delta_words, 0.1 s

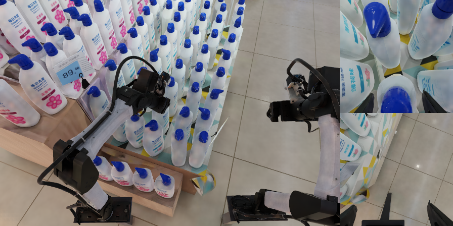R 384 592 374, 1 89 46, 100 -2 2, 92. L -46 676 493, 35 78 51, 83 0 -56, 62. Camera 895, -1 84 54, 100 2 0

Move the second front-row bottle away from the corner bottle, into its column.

R right 0 tipaway 0 L right 1 up 16 tipaway 0
